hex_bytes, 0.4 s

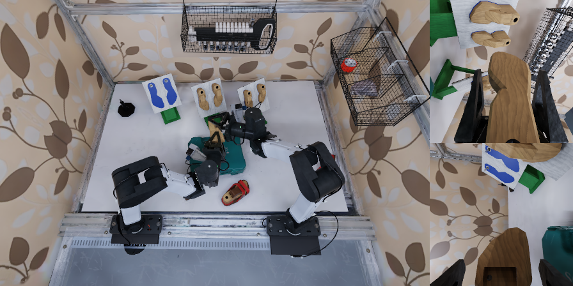R -23 760 484, -89 23 39, 25 97 -1, 77. L -7 756 426, 15 0 99, -25 -97 4, 34. Camera 947, -2 88 47, 100 2 0

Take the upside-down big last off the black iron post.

7FF8078057FC8027FD9F2800800800800800800FFF
